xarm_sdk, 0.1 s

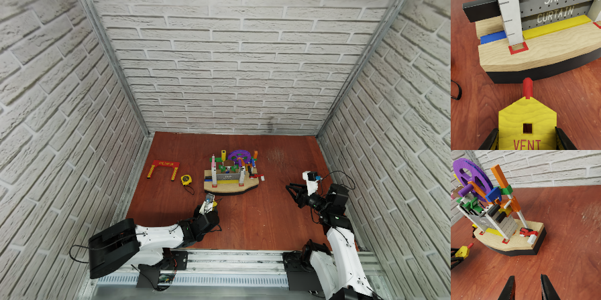R 260 -239 194, 72 62 -32, 53 -78 -32, 25. L 216 120 57, 80 -19 -57, -27 -96 -5, 51. Camera -107 56 915, 62 -1 -79, 1 -100 2
right.set_servo_cartesian([259.9, -238.7, 194.4, -134.7, -63.0, -7.6])
right.set_gripper_position(230)
left.set_servo_cartesian([216.1, 120.3, 56.5, -174.7, -55.3, -20.0])
left.set_gripper_position(470)

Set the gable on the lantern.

right.set_servo_cartesian([253.6, -223.3, 192.9, -126.7, -43.6, -21.2])
right.set_gripper_position(281)
left.set_servo_cartesian([214.1, 64.6, 94.4, -148.6, -60.6, -60.0])
left.set_gripper_position(96)
